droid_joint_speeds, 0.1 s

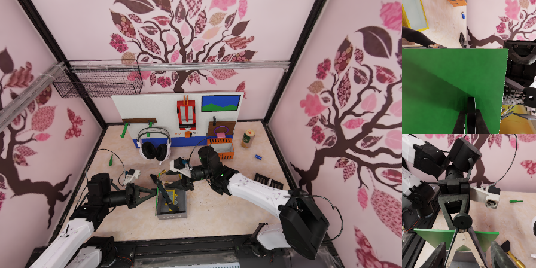R joints 41 82 50 12 -51 -17, 211 51 234, -6 97 -22, 100 7 2, 49. L joints -4 50 20 -5 70 -56, 186 129 172, 20 -96 -21, 1 -21 98, 8. Camera -73 -51 817, 66 -4 -75, -5 -100 1

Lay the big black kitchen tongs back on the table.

[0.15, 0.06, 0.04, 0.18, 0.18, 0.15, 0.46, 0.00, 0.00, 0.00, 0.00, 0.00, 0.00, 1.00]
